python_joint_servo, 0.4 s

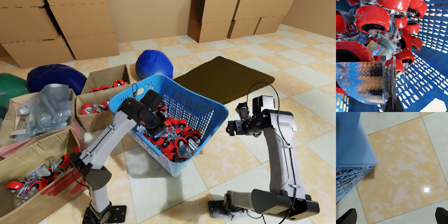R joints -13 78 98 -83 -7 -11, 279 -351 297, 46 2 -89, 1 -100 -2, 92. L joints -40 107 128 -82 13 -78, 298 9 295, 20 -47 -86, 51 -70 50, 3. Camera -90 13 833, 68 -4 -73, -4 -100 1
right.servo_j([-0.221, 1.356, 1.712, -1.457, -0.123, -0.196])
right.gripper.move(0.092)
left.servo_j([-0.697, 1.875, 2.225, -1.428, 0.231, -1.354])
left.gripper.move(0.003)

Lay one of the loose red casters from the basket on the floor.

left.servo_j([-0.687, 2.008, 2.668, -1.611, 0.222, -1.350])
left.gripper.move(0.000)
